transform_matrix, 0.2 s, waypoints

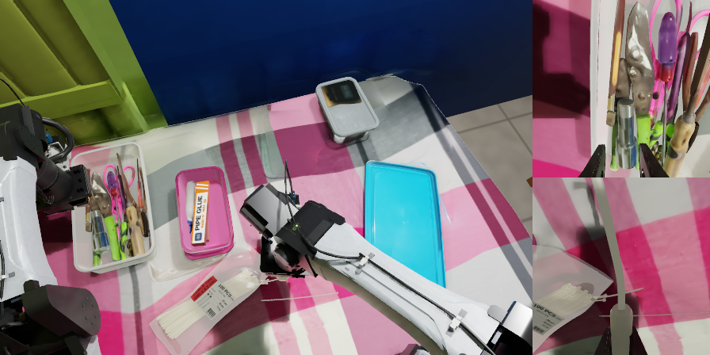R 253 -72 83, 3 9 -100, -32 -94 -9, 14. L 482 292 103, 4 6 -100, 8 -100 -5, 28. Camera 151 -6 757, 39 -12 -91, -28 -96 0
right matrix: 0.947 -0.320 0.026 0.253 -0.322 -0.943 0.086 -0.072 -0.003 -0.090 -0.996 0.083; gripper: 0.014
left matrix: 0.996 0.076 0.039 0.482 0.073 -0.996 0.056 0.292 0.043 -0.053 -0.998 0.103; gripper: 0.028

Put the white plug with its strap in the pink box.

right matrix: 0.950 -0.277 0.148 0.287 -0.287 -0.957 0.051 -0.053 0.127 -0.091 -0.988 0.136; gripper: 0.000
left gripper: 0.029
